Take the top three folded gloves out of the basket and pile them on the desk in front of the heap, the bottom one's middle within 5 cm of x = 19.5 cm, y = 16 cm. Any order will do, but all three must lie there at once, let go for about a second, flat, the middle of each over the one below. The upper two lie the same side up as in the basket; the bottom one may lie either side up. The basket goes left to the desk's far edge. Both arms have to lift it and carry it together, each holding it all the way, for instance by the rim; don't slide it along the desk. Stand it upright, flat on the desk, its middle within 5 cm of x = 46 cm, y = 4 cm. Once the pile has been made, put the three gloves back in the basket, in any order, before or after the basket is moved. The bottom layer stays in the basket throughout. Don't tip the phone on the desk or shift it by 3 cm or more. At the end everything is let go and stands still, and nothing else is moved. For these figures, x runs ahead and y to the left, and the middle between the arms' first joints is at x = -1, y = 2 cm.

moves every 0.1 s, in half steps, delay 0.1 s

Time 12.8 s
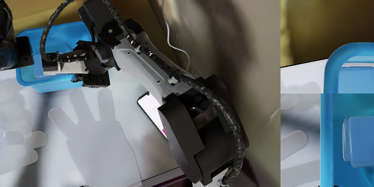C569 R468699335441580499484489598011 L434700353498586550599494514013

R482504501504496507500 L488500499
R484504500502496508500 L489500497
R484504500502496508500 L489498497
R484504500502496508500 L489500497
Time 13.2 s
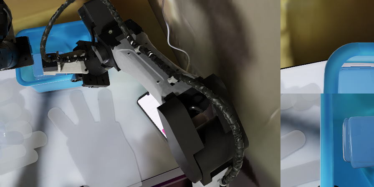C569 R467700336440580500484488598011 L434701353498586551599494514012

R486502499501496506500 L492500498
R487500498501496506500 L494500497
R490500499500496504500 L495498496
R492500498 L496500497
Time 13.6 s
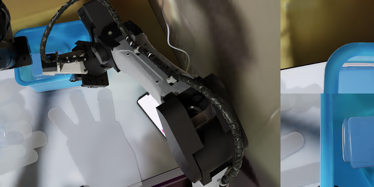C569 R467700336439579500483487598011 L433701353497586551599494515012

R494500497 L498500496
R494500497
R494500497
R496500497
R496500497
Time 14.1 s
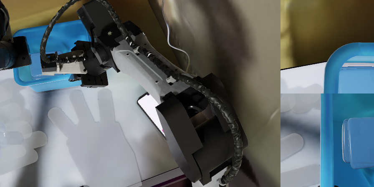C569 R466700336438579500483487598011 L432700353497586551599494516012

R498500496
hold
hold
hold
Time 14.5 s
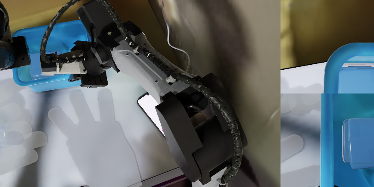C569 R466700336438578500482487598011 L432700353496586551599495516012

R501502497500500500534 L502500499500500500533
R501502497500500500534 L502500499500500500533
R507502501500502496520 L502498504502500499519
R520502507501506493500 L505494509
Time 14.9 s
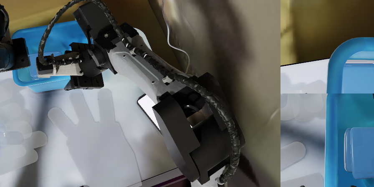C569 R463700334435576497480486597044 L431701351495587549598496517045

R523502508501508493500 L505494509
R520502507501506493500 L505494509
R518492504501506493500 L502484508
R517478502501506493500 L500472509
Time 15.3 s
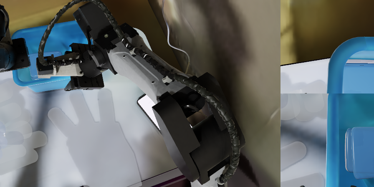C569 R464700334436577497480487597044 L431701351495587549598496517045

R521446500500504496500 L499450507504504500500
R524414498 L498428505503508501500
R539392501505510502500 L503424505503518505500
R555386500505516502500 L508432502500528509500
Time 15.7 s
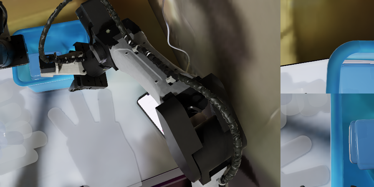C569 R467695334438579497482490598044 L431695353495586550599496516045

R548416497504516500500 L509454495498526508500
R553434494499526498500 L512466493495534512500
R560446493496536497500 L515472494492540515500
R575446491494546497500 L519472497492548518500
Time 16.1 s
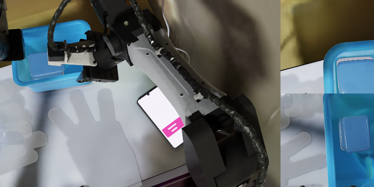C569 R475684333438578504493490599044 L432691352497587548600502503045

R581446490491552496500 L520474498492552518500
R579448491491554496500 L521486498488554520500
R578454489490556494500 L524500494484556520500
R580458488488556495500 L527508495482556521528
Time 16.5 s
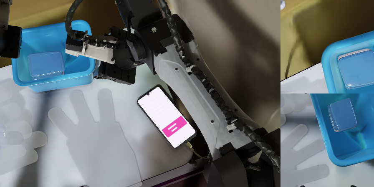C569 R487676332441579516518493598044 L433684353498588548598512482045

R583458489488556495500 L530514493482556521528
R583458489488558495500 L529518491482556521514
R585460488488558495500 L527520492484556520500
R584460487490556494500 L527522495484556520500
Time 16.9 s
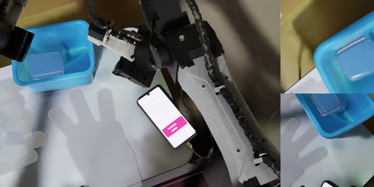C569 R498670330447581526540497592044 L436683352500590544590519461072

R582456488491556496500 L525522496484556520500
R557464492495540496500 L520520496487544514500
R552458495498538496500 L520522496487540514500
R548458497499534498500 L518520495488538511500
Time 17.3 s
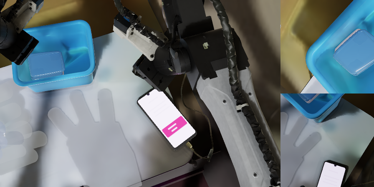C569 R508666328456584532560501580044 L438684351501592539578524442072

R549456498501534497500 L520520498488538511500
R545456499504530498500 L521522498487542514500
R536460499504524498500 L523522497486546517500
R527468499504518498500 L520522496489538513500
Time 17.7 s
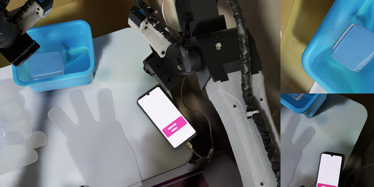C569 R514663327462586535571503570044 L440685351501593536565527429072

R517472502506512499500 L518522495488540516500
R510476501508508498500 L518522495486542517500
R509476504509506500500 L519522497485548519500
R507476505509504500500 L522526495485552522500
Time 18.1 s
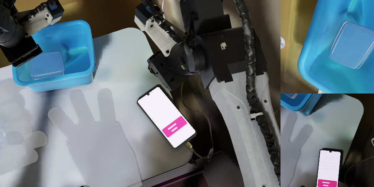C569 R516663327464587535574504567044 L442685351500594533550529418072

R506476503509504500500 L520526491482552521500
R505478504509504500500 L519526492482550521500
R505482504506502499500 L514524492484542517500
R502492504 L510524490485534515500
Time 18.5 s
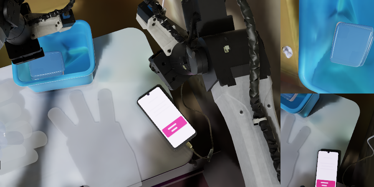C569 R517660327465585538575501566044 L445686351498596530528529408072

L508522489487524509500
R501504502 L506520494491516505500
R500506500 L505520493492510502500
R498506501 L506520494492506502500
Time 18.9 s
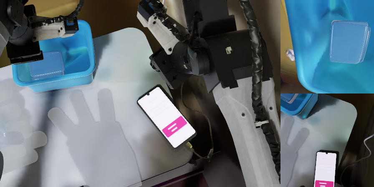C569 R517659327465585540576500565044 L446686351497596528517528405072

R498506501 L506520494492506502500
R498504501 L506520494491504500500
R500504500 L505516497494504501500
R498504501 L502506499
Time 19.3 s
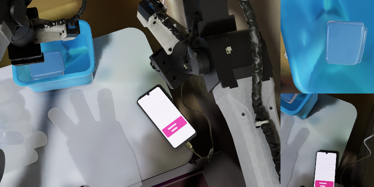C569 R517659327465585540576500565044 L446690350496597524515524404072

L502496499
L501494502
L501494502
L501494502
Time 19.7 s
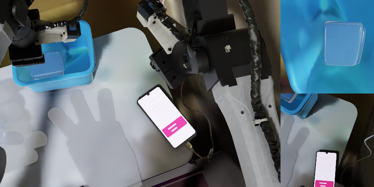C569 R517659327466585539576501565044 L446689350496597524514524404072

L500496500
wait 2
L503516501496498497500
L505534502494498497500
L506554503491500496500
L506570503487500498500
L506576503487500498500
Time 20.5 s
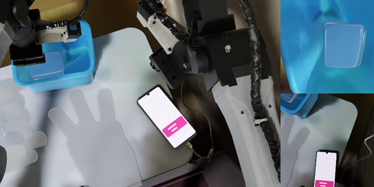C569 R517659327466585539576501565044 L447693350497598522514522403072

L505570504489498497500
L504554503491498496500
L504544503494498497500
L504540503494498497500
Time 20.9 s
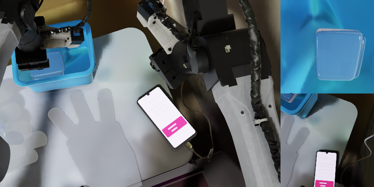C569 R517659327466585539576501565044 L447699350497598518514518403072

L501540502494498497500
L500542500494498497500
L500542500494498497500
L499540498494498497500
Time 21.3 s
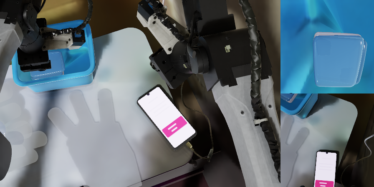C569 R517659327466585539576501565044 L447702351498599517514517402072

L500538500494498497500
L499534498495498498500
L499530498495498498500
L498526496
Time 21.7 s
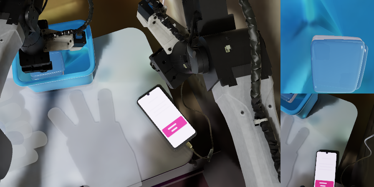C569 R517659327466585539576501565044 L448704351498599516514516402072

L498524496
L498524496
L498524496
L498520496
L499514498
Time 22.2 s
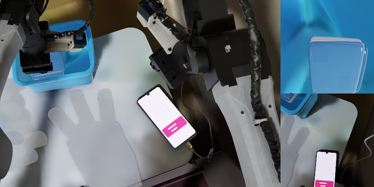C569 R517659327466585539576501565044 L448706350498599514514514402072

L500506500
hold
hold
hold
L497508499
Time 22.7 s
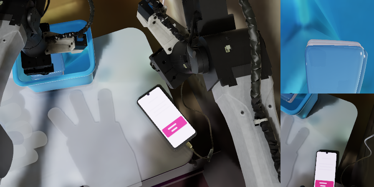C569 R517659327466585539576501565044 L448707350499599514514514402072

L493518499500498500500
L494530501
L492534507
L492534511
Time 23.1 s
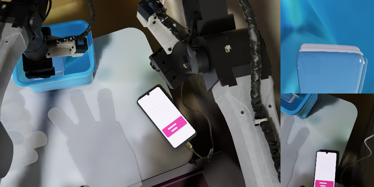C569 R517659327466585539576501565045 L448712350499599512514512402072

L492532511
L492526511
L494522510503498501495
L493522508502498499495
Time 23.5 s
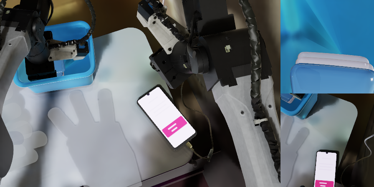C569 R517659327466585539576501565045 L448717350499599513515513402071

L492520507
L492518507
L493520504
L493522504
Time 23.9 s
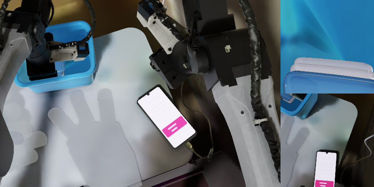C569 R517659327466585539576501565045 L448719351499599513515513402068

L493520504
L493514504
L492510502
L492506502
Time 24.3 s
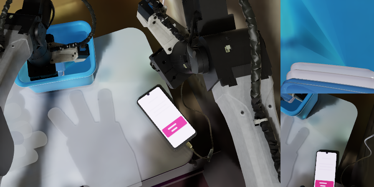C569 R517659327466585539576501565045 L448721351499599514515514402068

L492506502
L492506502
L494506501
L494506501
L494506501
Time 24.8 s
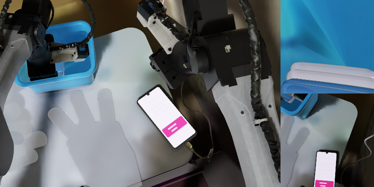C569 R517659327466585539576501565045 L448721351500599514515514402068

L494506501
L494506501
L494506501
L494506501
L496506500
L496504500
L497504499
L497504499
L497504499
L497504499
L498504501
L497504499
L498504501
L497504499
hold
L498502501
L498502501499500503495
L498502501499500503495
L498502501499500503492
L499500503501500502492
